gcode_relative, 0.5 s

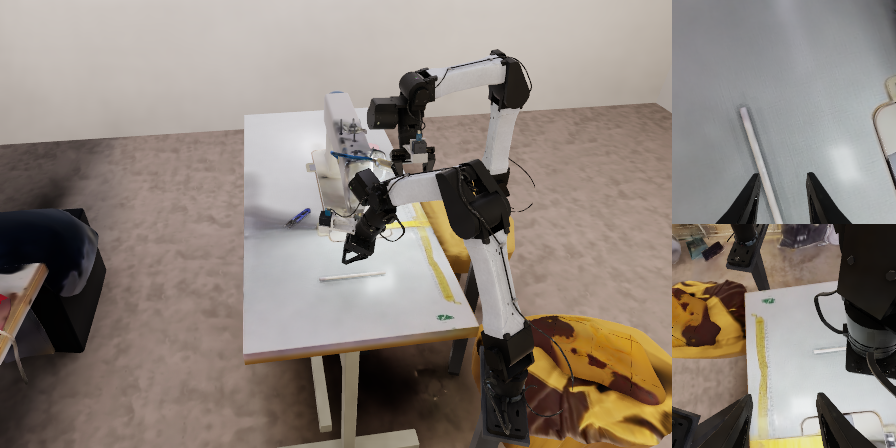R 227 -78 222, -20 61 -76, 97 25 -6, 54. L 372 18 60, 46 -3 -89, 4 -100 6, 38. Camera 210 951 885, 16 -78 -61, -98 -20 0

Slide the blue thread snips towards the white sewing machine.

T1 G91 G1 X0.0 Y0.0 Z0.0 A0.0 B0.0 C0.0 S55.1
T2 G91 G1 X35.2 Y-21.4 Z4.2 A-2.0 B-10.4 C-17.5 S57.5
